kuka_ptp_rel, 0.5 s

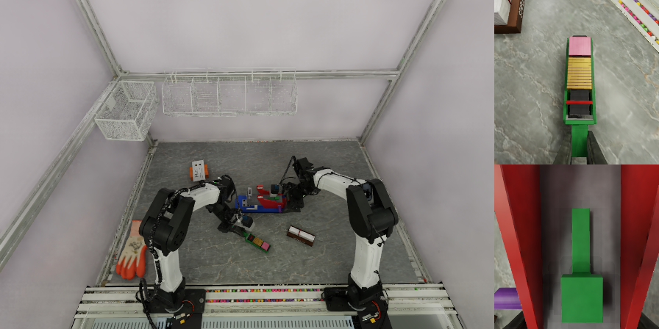R joints 19 115 76 -40 -28 -68, 355 -98 26, 0 50 -87, 100 -1 0, 72. L joints -25 108 64 -53 43 98, 220 76 39, -37 -58 -73, -86 51 4, 13. Camera -118 54 881, 63 0 -78, -1 -100 -1

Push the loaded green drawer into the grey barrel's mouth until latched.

R: GRIP(31.8)
L: PTP_REL {A1 2.03, A2 -5.17, A3 9.24, A4 -13.52, A5 -0.20, A6 -0.36}
L: GRIP(0.0)
